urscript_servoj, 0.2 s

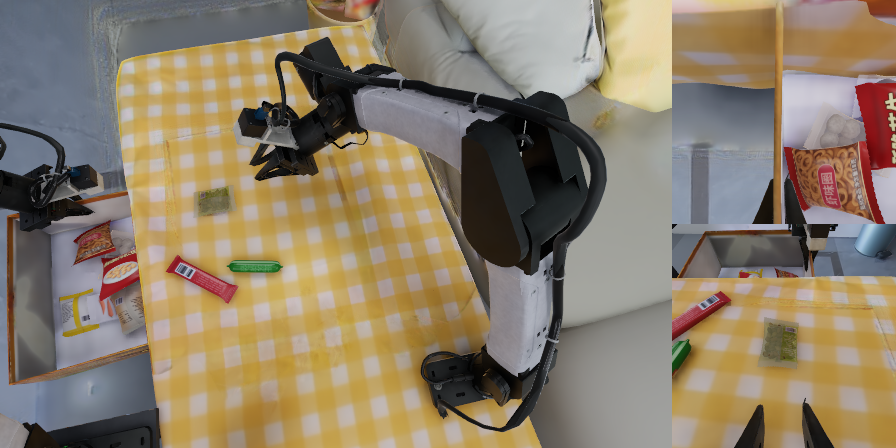R joints 23 129 95 -36 -51 -64, 394 4 78, -10 81 -58, 99 13 0, 24. L joints 14 135 92 -50 26 99, 420 343 -40, 5 -42 -91, -99 -10 -1, 4. Camera 90 -17 612, 32 -15 -93, -19 -98 9
servoj([0.4098, 2.2491, 1.6609, -0.6248, -0.8884, -1.1178]) # right
rq_move(188) # right
servoj([0.2506, 2.3617, 1.6018, -0.8760, 0.4457, 1.7319]) # left
rq_move(245) # left

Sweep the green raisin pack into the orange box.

servoj([0.4235, 2.2942, 1.5824, -0.5022, -0.8786, -1.0867]) # right
rq_move(189) # right
servoj([0.2500, 2.4614, 1.7559, -0.9291, 0.4398, 1.7330]) # left
rq_move(255) # left
